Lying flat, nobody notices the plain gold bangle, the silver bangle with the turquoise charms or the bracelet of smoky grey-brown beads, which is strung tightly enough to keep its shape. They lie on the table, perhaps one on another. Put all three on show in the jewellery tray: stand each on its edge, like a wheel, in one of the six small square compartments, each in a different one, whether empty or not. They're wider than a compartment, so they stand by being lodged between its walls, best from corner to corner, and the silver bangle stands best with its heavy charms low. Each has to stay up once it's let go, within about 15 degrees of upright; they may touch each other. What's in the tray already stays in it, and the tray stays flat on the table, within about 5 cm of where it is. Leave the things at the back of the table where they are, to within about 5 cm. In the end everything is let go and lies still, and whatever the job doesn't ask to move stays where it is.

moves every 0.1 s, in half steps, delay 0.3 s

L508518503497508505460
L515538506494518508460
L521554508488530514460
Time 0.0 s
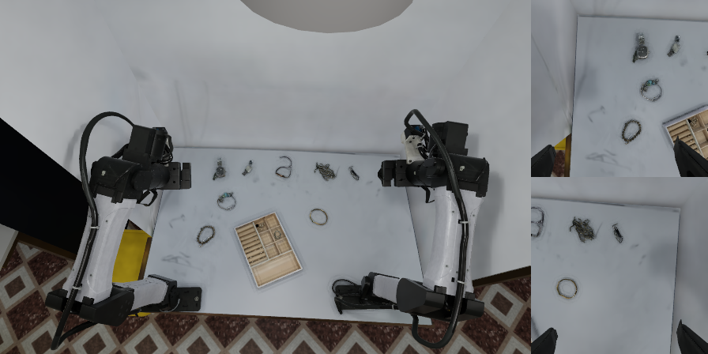C562 R587671348496588547600502505092 L436670343499587549600500503092

L524556507485540518465
L527554510485546521476
L527558510484550523493
L527558510482552522500
L527558510482552522500
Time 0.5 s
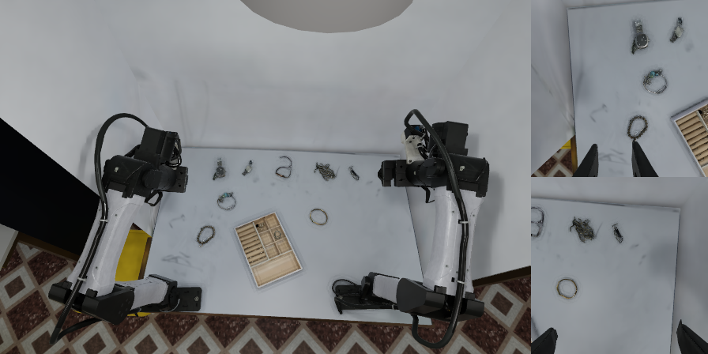C562 R587671348496588547600502505092 L438677344498590543599507490021

L527558510483552520500
L529560508483552520500
L527558507483552520500
L527560507482554522500
L526560508484554523500
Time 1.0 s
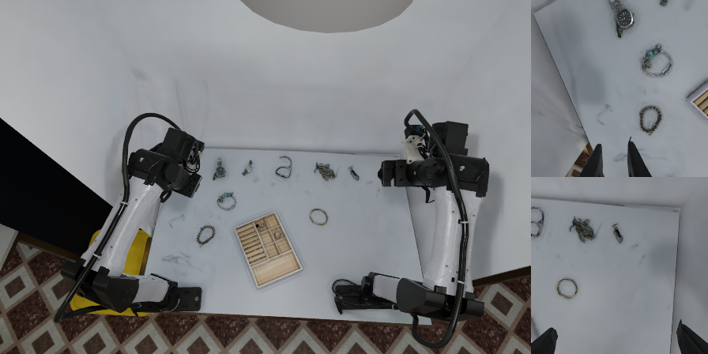C562 R587671348496588547600502505092 L442689346497595532590516460018

L526558508484552523500
L524558507484552523500
L520558509484552523500
L519560508484552523500
L517560510483552525500
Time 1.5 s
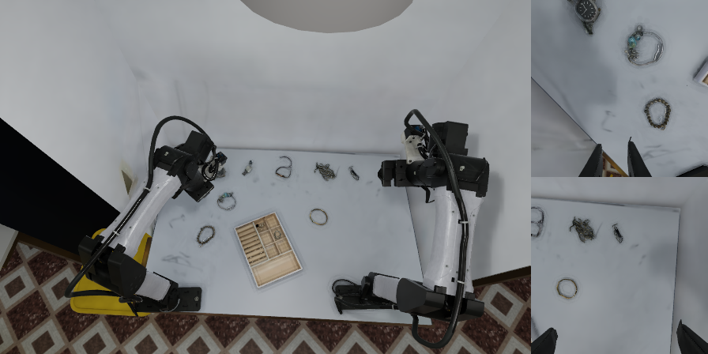C562 R587671348496588547600502505092 L448701348494598521571519432018

L519560508484552526500
L517560510484552526500
L516558509485550524500
L516558509484550526500
L516558509483552525500
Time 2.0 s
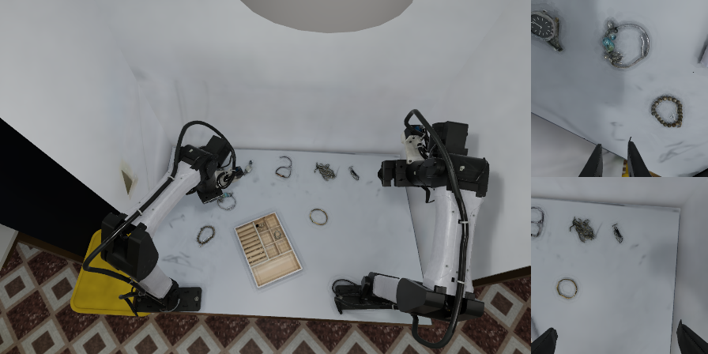C562 R587671348496588547600502505092 L453712349487598512544517412018

L517558510483552525500
L515552513487550522500
L516542516489544519500
L514532515491538516500
L510518514498526510500
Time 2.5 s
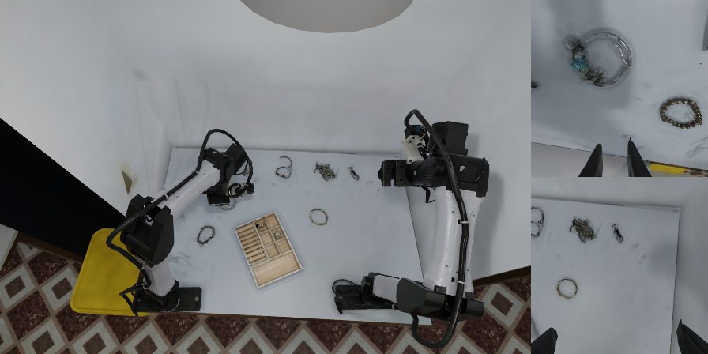C562 R587671348496588547600502505092 L456725350476597505513508401018

L510512517501520506500
L510510517502516504500
L511514512501514506500
L512518511500514507500
L512518511498514506500
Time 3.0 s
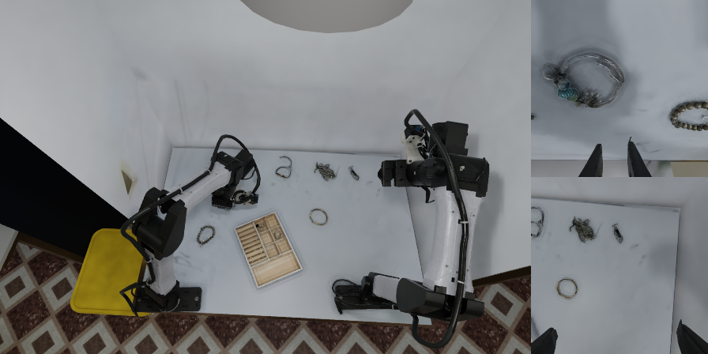C562 R587671348496588547600502505092 L458731351470595504495502400018

L509516511498514506500
L509512511501512506500
L509504511503508502500
L509500511503506502500
L506500512
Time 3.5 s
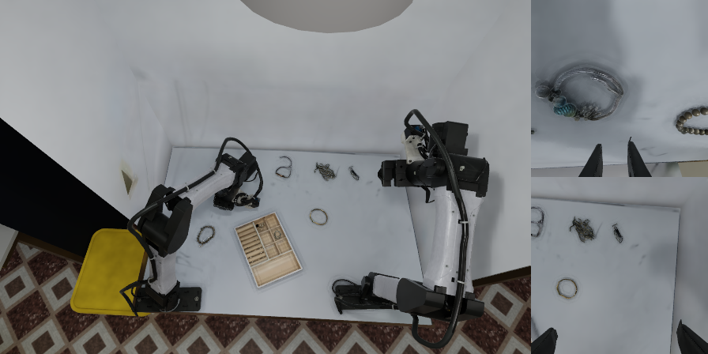C562 R587671348496588547600502505092 L458734351467594503488499401018

L506500512
L506500512
L506498509
L505498506
L502498504
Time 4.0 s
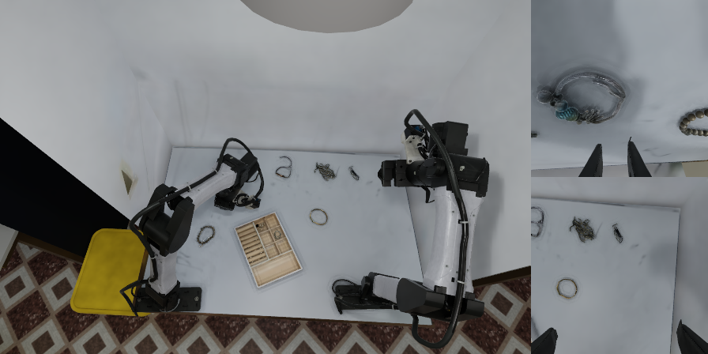C562 R587671348496588547600502505092 L459735352467594504486499401018

hold
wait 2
L499518494
L497532490500498497500
L492536484
L485538472492498501500
